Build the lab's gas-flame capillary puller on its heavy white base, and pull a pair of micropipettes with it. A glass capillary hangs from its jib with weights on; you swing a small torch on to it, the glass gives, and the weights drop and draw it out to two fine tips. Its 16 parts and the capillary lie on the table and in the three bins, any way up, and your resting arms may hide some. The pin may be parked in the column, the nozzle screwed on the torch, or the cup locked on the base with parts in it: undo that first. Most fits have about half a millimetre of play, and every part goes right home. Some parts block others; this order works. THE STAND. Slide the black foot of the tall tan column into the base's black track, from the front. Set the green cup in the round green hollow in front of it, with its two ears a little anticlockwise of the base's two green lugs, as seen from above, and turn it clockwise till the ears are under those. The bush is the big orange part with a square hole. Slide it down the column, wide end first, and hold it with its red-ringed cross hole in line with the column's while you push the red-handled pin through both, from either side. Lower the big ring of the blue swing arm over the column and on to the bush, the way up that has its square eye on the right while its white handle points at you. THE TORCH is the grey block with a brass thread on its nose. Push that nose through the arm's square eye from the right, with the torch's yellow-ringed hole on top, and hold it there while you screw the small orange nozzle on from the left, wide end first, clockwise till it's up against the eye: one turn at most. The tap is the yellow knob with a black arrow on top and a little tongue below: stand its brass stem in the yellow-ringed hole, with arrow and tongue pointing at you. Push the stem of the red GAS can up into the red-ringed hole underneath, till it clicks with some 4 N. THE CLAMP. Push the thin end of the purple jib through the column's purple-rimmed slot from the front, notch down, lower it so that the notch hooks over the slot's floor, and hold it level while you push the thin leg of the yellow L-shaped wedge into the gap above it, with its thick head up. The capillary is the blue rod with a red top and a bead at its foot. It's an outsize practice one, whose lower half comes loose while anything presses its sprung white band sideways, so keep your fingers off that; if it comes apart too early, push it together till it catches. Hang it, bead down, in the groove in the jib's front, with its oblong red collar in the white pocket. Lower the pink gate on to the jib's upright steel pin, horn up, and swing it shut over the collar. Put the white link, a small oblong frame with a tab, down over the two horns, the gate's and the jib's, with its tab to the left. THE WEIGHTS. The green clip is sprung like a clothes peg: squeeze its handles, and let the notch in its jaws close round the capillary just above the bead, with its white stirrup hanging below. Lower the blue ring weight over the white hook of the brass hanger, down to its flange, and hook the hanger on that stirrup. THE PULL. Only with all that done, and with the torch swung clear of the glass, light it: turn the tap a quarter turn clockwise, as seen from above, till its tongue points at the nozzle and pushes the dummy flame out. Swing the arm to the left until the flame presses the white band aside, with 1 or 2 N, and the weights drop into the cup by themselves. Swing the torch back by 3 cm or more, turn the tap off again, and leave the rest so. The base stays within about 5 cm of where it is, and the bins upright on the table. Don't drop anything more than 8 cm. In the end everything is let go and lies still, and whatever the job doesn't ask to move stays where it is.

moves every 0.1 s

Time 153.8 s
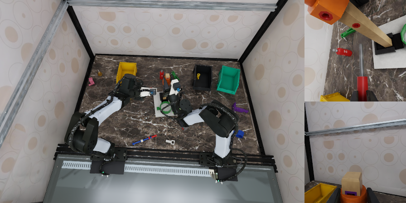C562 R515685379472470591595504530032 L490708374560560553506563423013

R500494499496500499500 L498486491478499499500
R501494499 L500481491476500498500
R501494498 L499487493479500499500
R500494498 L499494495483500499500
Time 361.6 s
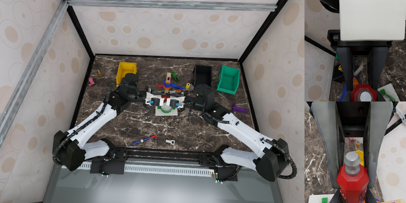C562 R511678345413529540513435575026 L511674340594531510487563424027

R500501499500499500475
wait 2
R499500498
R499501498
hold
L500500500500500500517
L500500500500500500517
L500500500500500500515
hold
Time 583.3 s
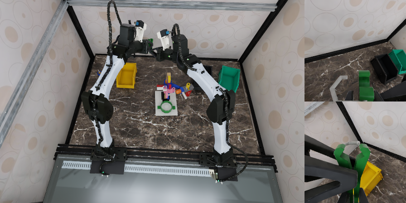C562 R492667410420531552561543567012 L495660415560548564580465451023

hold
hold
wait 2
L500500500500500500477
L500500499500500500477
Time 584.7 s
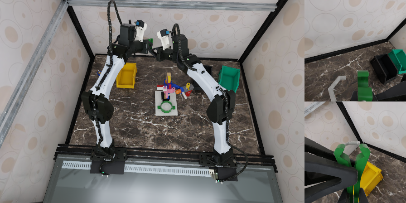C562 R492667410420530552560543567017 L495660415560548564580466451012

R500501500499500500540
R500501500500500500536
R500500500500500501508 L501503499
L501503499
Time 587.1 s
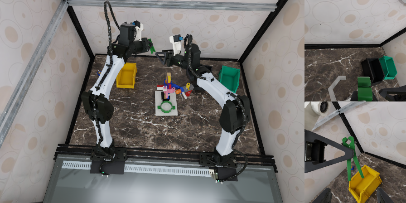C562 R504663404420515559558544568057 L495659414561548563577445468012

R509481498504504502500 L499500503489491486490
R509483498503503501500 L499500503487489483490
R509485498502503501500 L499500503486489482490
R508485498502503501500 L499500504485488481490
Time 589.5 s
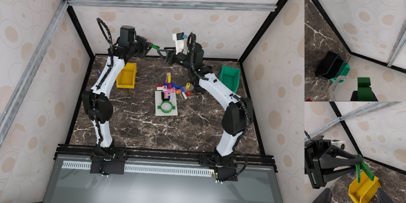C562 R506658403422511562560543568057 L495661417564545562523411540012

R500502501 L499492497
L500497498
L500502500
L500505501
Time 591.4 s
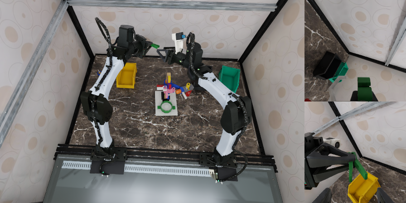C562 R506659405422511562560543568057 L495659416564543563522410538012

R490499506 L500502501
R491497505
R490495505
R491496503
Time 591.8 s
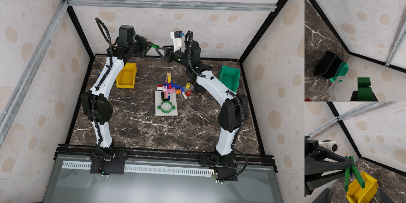C562 R504660408422511562560543568057 L495660416564544563523411539012

R490497502
R488497501
R487496502 L500498500
R487497501 L500498500
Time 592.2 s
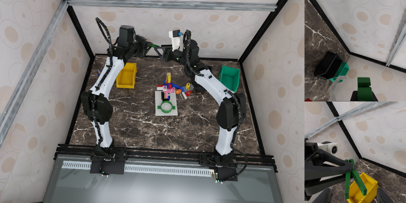C562 R502660409422511562560543568057 L495660416564544563523411539012

R490497500 L500498500
R493497499 L500498500
R494496498 L501498500
R495496498 L500498500
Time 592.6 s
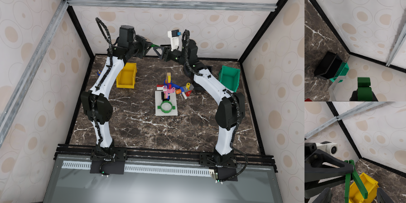C562 R501660410422512562560543567057 L495660416564544563523411539012

R495496498 L500498500
R495497498 L500498500
R497498499 L500498500
hold
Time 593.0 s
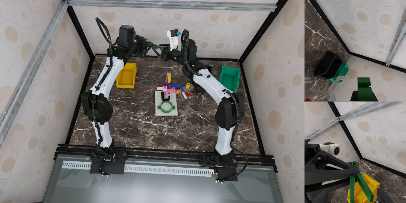C562 R500659409422511561560542568057 L495660416564544563523411539012

hold
R500501500501500500460
R500500500501500500460
R500500500501500500461
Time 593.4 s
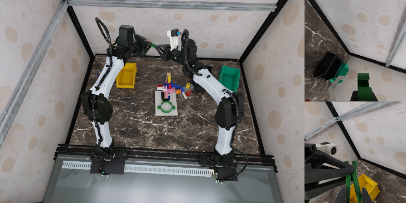C562 R500659410423511562561542568015 L494660417563544564523411539012

R498499497501498500481
R500500499501499500491
R500500499500500500491
R500500499500500500491
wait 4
L501500499500500499516
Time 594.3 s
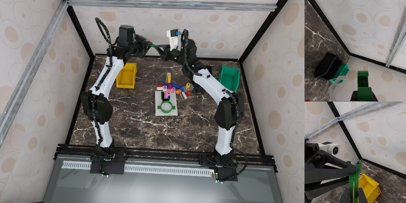C562 R500659410422511562560542568011 L494660417563544564523411539013

L501500499500501499516
L500500499500500499513
hold
hold
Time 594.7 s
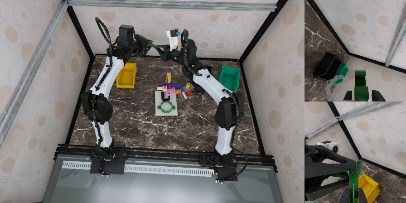C562 R500659410422511562560541568011 L494659417564543564522410538027

hold
hold
hold
R501498500 L491491489501501501500
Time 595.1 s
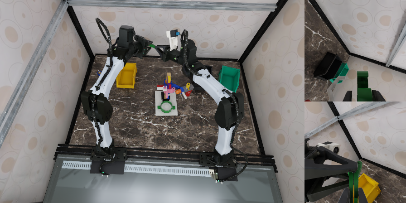C562 R500660410422512562560541568011 L494661417564544563522411539027

R501498500 L481483480503502502500
R501498500 L474476470505503503500
R511494489503498500491 L475480472508503505500
R521490479506497500491 L482490476509504506500
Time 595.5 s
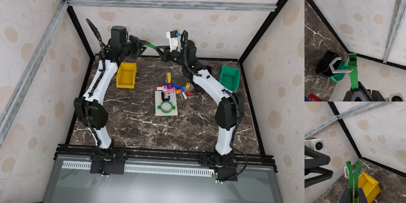C562 R500662408422513561560542568010 L487654409564541565524409534027

R529484472508496501491 L491503483508505507500
R534470468513495502491 L494509488509505507500
R536464467517495502491 L493507491511504507500
R533469466517495501491 L491500490512504506500
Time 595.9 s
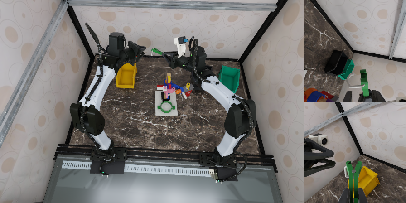C562 R510660398420510559558538572010 L486659404565542564530409529027

R530477465516494500491 L489498485516505508500
R530483465515493499491 L488501479518506509500
R529486467513494499491 L488507476517506510500
R530487467513494499491 L489508476518507510500
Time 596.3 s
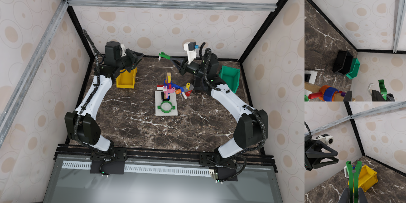C562 R520658388417505555554530579010 L482662396565539565538409516027

R529487465514493499491 L489508478519508511500
R528490465513493499491 L489509478518508511500
R528492465513493499491 L489509478518508511500
R527495464513493499491 L489510476519508511500
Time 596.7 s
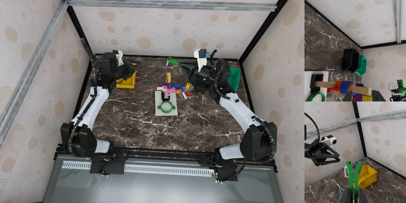C562 R529657377414500551550521584010 L478668387566536566546411501027

R526497465512494498491 L490510477518508511500
R526499464512494498491 L490511476518508511500
R526501463512494498491 L490511477519509511500
R525504465511494498491 L490513477518508511500
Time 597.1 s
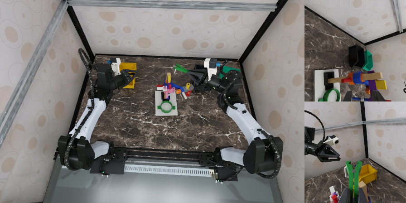C562 R538658366412496547547511588010 L475673377568532566554417485027

R522511466510494498491 L490513477518508512500
R520516466509494497491 L490512476519508512500
R518518469508494497491 L490511478517507511500
R512524473506494496491 L496512482517507511500
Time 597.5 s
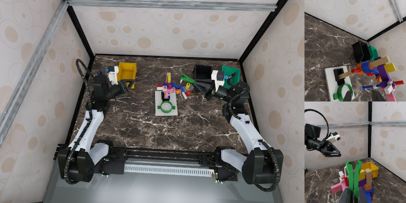C562 R545663355410494542542502591010 L471678369569528567560425470027

R506530476505494496491 L503512486517507512500
R502535480503494496491 L506513489517507511500
R502538482503494496491 L509513491517507511500
R502538483504495496491 L513512492517507511500
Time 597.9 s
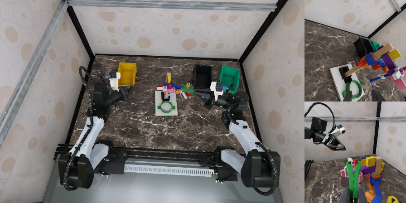C562 R545674348407496536536498593010 L472684364571526566563436456027

R502537483504495496491 L515511493517507511500
R502539484503495496491 L515512494517506512500
R502540486503495496491 L514513495518505512500
R502541488502495496491 L512512495517505511500
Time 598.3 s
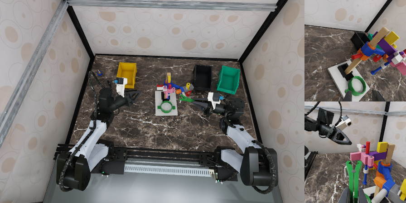C562 R545686342405498531531494595010 L478689359575524562563448442027

R502543492501497496491 L513513495518505512500
R501544495502499496491 L514512495519505512500
R501540497501500497491 L513511495518505511500
R502537511499504498491 L512512496518504511500
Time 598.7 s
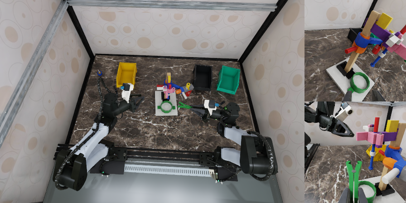C562 R545699340404501529529493596010 L483695355578522558562464431027

R502531524499507499491 L513513497518504511500
R502528530498509499491 L513514497517504510500
R496520535499509499491 L515517495518504512500
R489510537501506500491 L517516494520505512500
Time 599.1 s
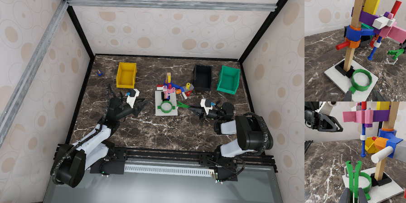C562 R544708347406503534534497594010 L488701351581521555559480422027

R490503532502505500491 L513511497517503510500
R490503524500504500491 L512511499515502509500
R490502516498504500491 L512509500514502507500
R488504514497502500491 L514512499513503507500
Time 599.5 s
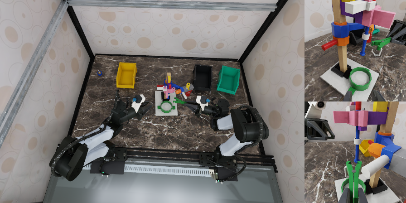C562 R540708352406502534534493594010 L493705347583521552554494416027

R492506513495503500491 L509511501510501506500
R495507512495503500491 L507507504507500504500
R496506509495502500491 L507504506505499503500
R495506508495501500491 L507506506502499503500
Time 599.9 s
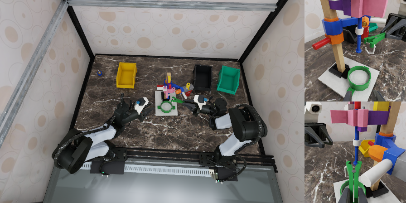C562 R537708353406503535534493594010 L496709347583522551552500415027

R495506508495501500491 L507507506500499503500
R496506508495501500491 L506505507
R496507507495501500491 L507504508500499502500
R497507507495501500491 L508503508
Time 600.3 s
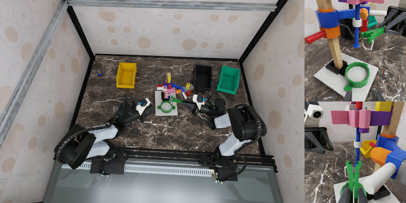C562 R536708353406503534534493594010 L497712346583525549551498414027

R498507507495501500491 L507499508
R499505507496501500491 L505495508
R500505507496502500491 L504492509502498499500
R500505507496502500491 L503492509502498499500
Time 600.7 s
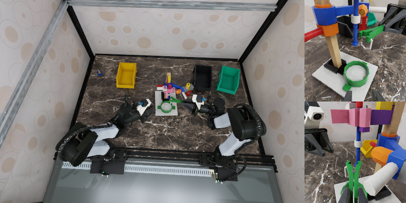C562 R536709354406503534534494594010 L498713346583526549551498414027

R500505507496501500491 L503493509
R500505506496501500491 L503493509
R500504504497501500491 L503494507
R500504501 L502497504
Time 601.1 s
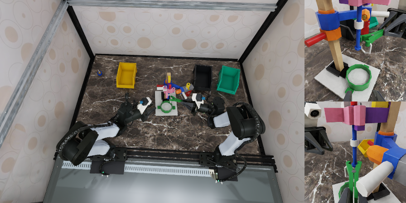C562 R536709355406503535535495594010 L499711348583524550552499415027

R500503500 L501499502
R500502499
hold
hold
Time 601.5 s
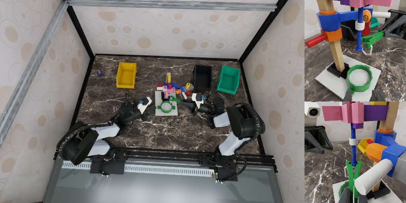C562 R536710355406504535535497594010 L499711349583524551553500415027

hold
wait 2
R498499501500501500491
R497499502499502501491
R496499502
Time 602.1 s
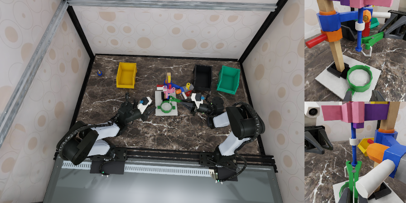C562 R535710355407504535535498594010 L499711349583524551553500415027

R496498503
R495498503
R495498504
R495498504
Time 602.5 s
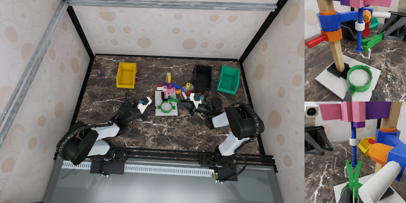C562 R533711355407504536536500593010 L499711349583524551553500415027

R495497505
R495495505
R496495505
R497495504
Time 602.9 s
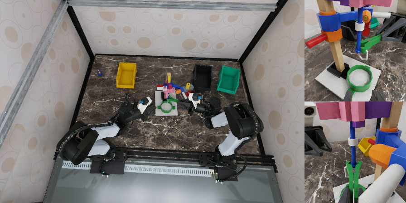C562 R532711356407505536536500593010 L499711349583524551553500415027

R498496504503499500491
R498496503
R499496503
R499496502
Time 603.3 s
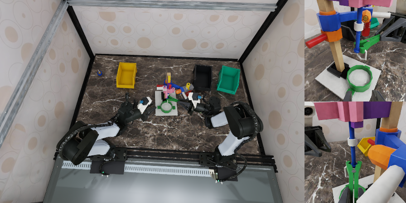C562 R531711356407505537537500593010 L499711349583524551553500415027

R499496502
R499496502
R499497501
R500497501
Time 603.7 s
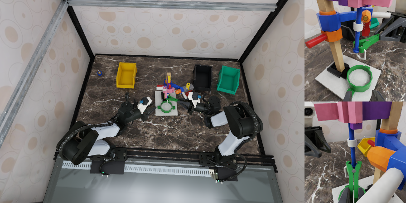C562 R531710357407504536536499593010 L499711349583524551553500415027

R500497501
R500498500
hold
hold
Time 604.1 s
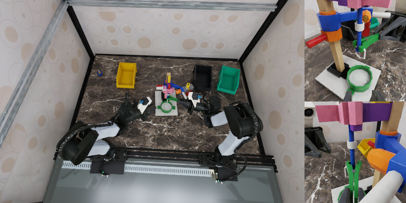C562 R531710357407504536536498593010 L499711349583524551553500415027

hold
hold
hold
hold
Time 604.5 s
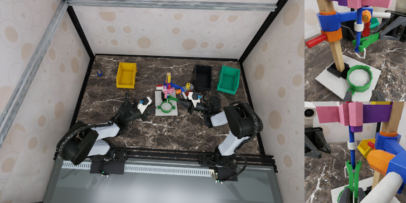C562 R531709357407503536536497593010 L499711349583524551553500415027

hold
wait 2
R500501500499501500533 L491500507501496500500
R500501500499501500533 L483499513502491500500
R501501500499500500524 L476499519502487499500
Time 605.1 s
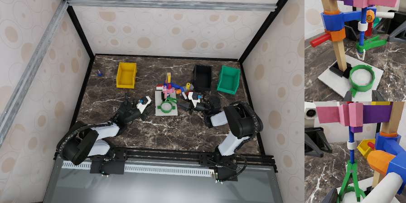C562 R531709357407503536536497593042 L497711350581524554555500417027

R500501499 L472498522503484499500
L466497524504482498500
L461498525504480498500
L463500521503482498500
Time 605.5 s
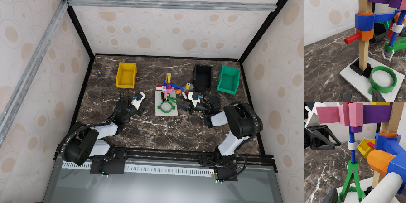C562 R531709357407503536536497593042 L488710359570522568569501428027

R500501499 L462501521503481499500
R500501498 L461502522503481499500
R500501497499499500500 L464503520503482499500
R507501494 L462504520502481499500
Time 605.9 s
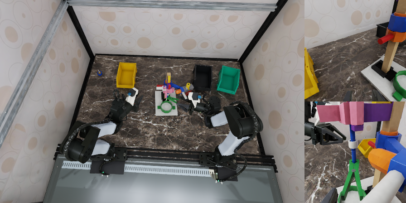C562 R531710357407504536536498593042 L478710367557520580581502441027

R515501492 L460503521503480499500
R517500491 L462502519503481499500
R521498493500501499500 L461502520503481499500
R521499494499504498500 L460499521504480498500
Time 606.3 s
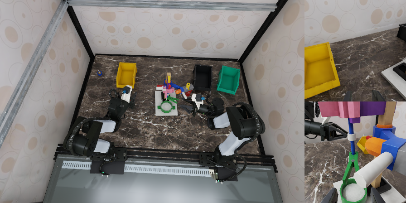C562 R537711355408505538538500593042 L468712374542520589590502457027

R519502495498504498500 L463497520504481498500
R512507495496506497500 L462495522505480498500
R506511495494508496500 L460491525506480498500
R503510495494508495500 L462490524506481499500
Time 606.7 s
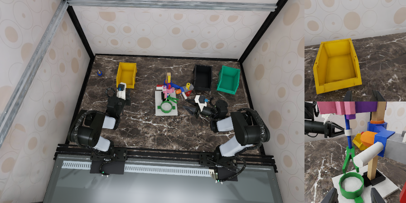C562 R541712353411508544544501590042 L458714381525520595597502475027

R503509498494511495500 L461491524506480499500
R502511499493512494500 L460492524506479499500
R502513499493511494500 L462494521505481499500
R502512500494511494500 L459495521504480499500
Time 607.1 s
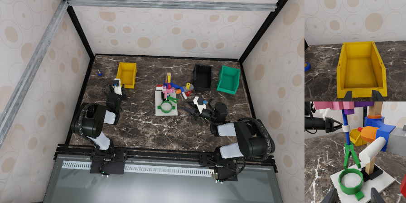C562 R541713351416514552553502585042 L448714389507518598600502492027

R502512499494511494500 L458494521505479499500
R502511498494510495500 L462495519504480499500
R502510498495511495500 L460497519504479499500
R502510499495512495500 L458497520504478499500
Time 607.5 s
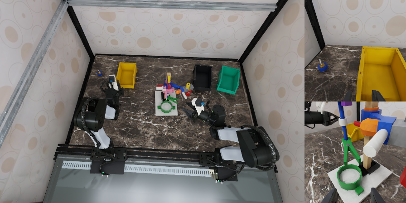C562 R540715350421520558560502580042 L438714397489516598599501510027

R502509499495510496500 L461498518503480499500
R502508498494514495500 L459499517503479499500
R501508497493518493500 L457500517503479499500
R501508495494517493500 L461502515501480500500
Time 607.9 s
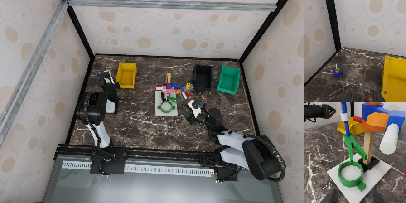C562 R537715347428525565567500575042 L427714405471513595596500529027

R503509498493520493500 L460502516502480500500
R504513499492523492500 L460502518502480499500
R503512499493520493500 L464504515501482499500
R497504499496516495500 L466512517500485499500
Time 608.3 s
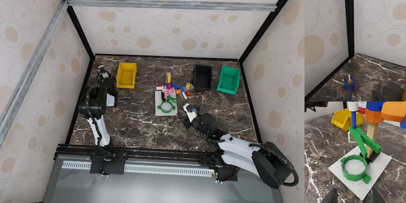C562 R534718343438534571575499566042 L418712413456509589590497544027

R490496499498512497500 L469519519500488500500
R484489498499508500500 L472523520500491500500
R489486503500506502500 L476529516500494500500
R498489508501507502500 L482526512501497500500
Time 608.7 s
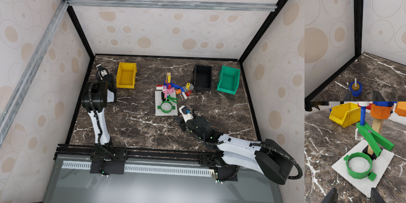C562 R530718340443537573578497563042 L411721420450511586586498551027

R501491509501505502500 L487522510
R500490508501504502500 L490520507
R498489507501503502500 L493515504
R497489506501502503500 L494513503
